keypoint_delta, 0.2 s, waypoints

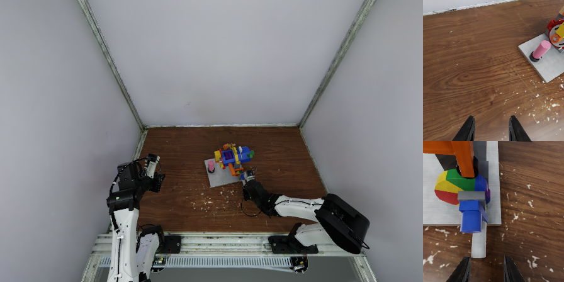R 181 865 399, -12 67 73, 98 -4 20, 37. L -245 672 365, 23 67 71, 96 -2 -29, 38. Camera 910, -1 77 64, 100 2 0

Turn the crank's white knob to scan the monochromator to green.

R494501507494493501484497502 L499498500489499506497497501
